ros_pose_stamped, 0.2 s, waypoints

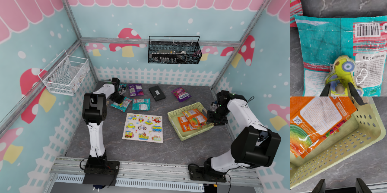R 261 -354 144, -2 0 -100, -17 -98 1, 43. L 464 291 44, 21 -5 -98, -35 -94 -3, 23. Camera -117 55 833, 64 3 -77, 6 -100 1
right_pose: {position: {x: 0.2611, y: -0.3544, z: 0.1437}, orientation: {x: 0.996, y: -0.088, z: -0.008, w: 0.002}}
right_gripper: {position: 0.0434}
left_pose: {position: {x: 0.4643, y: 0.2905, z: 0.0440}, orientation: {x: 0.978, y: -0.179, z: 0.108, w: 0.005}}
left_gripper: {position: 0.0231}

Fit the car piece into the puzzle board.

right_pose: {position: {x: 0.2610, y: -0.3544, z: 0.1436}, orientation: {x: 0.996, y: -0.088, z: -0.009, w: 0.002}}
right_gripper: {position: 0.0441}
left_pose: {position: {x: 0.4645, y: 0.2907, z: 0.0430}, orientation: {x: 0.978, y: -0.179, z: 0.107, w: 0.005}}
left_gripper: {position: 0.0147}
